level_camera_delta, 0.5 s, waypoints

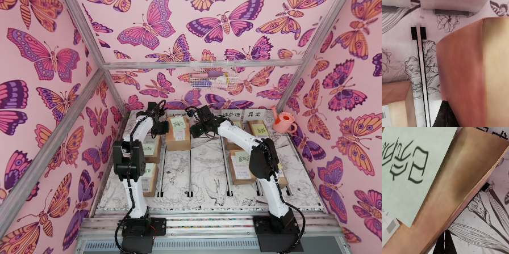R -6 747 556, -54 77 35, 71 19 67, 0. L -156 771 571, 29 91 31, 96 -28 -7, 0. Camera 887, -1 78 62, 100 1 0

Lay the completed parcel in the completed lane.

R467487497506493510500 L522489494503508492500
